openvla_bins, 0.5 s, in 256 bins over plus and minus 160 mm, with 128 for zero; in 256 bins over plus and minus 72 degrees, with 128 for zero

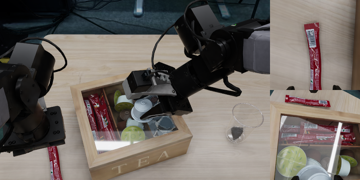R 16 34 518, -71 46 52, -29 -88 39, 43. L -191 108 519, -11 46 88, 95 -20 22, 46. Camera 552, 1 -66 -75

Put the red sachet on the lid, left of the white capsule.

127 128 128 128 128 128 106 128 128 128 128 128 128 128
